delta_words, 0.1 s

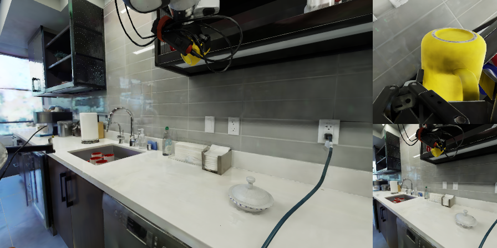R 32 -243 608, 19 20 96, -75 -61 27, 76. Camera 359, 0 9 100, 100 0 0

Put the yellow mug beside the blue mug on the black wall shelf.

R right 10 up 89 away 8 tipaway 5 cw 6 tipright 23 close 40
